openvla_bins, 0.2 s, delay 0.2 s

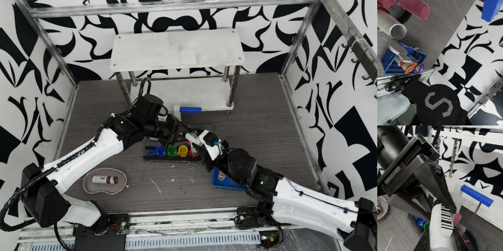R 33 57 754, -68 -50 54, 70 -65 28, 29. L 0 32 780, 82 16 54, 38 -87 -32, 33. Camera 933, -2 -53 -85

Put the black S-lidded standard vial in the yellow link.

128 128 128 128 128 128 121 128 128 128 128 128 128 48
